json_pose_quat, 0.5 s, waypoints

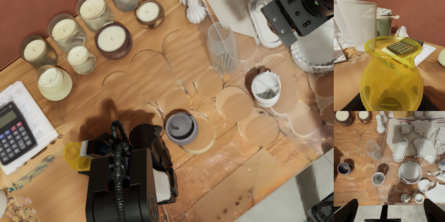R 275 -270 319, 47 -2 -88, -3 -100 0, 94. L 409 198 47, 64 77 -8, 77 -64 1, 60. Camera 6 10 919, 40 -3 -92, -55 -80 -22
{"right": {"position": [0.275, -0.270, 0.319], "rotation": [0.005, 0.970, -0.012, 0.242], "gripper": 0.094}, "left": {"position": [0.409, 0.198, 0.047], "rotation": [0.285, -0.662, -0.314, -0.617], "gripper": 0.060}}

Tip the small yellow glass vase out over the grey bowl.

{"left": {"position": [0.409, 0.201, 0.054], "rotation": [0.293, -0.674, -0.313, -0.602], "gripper": 0.020}}
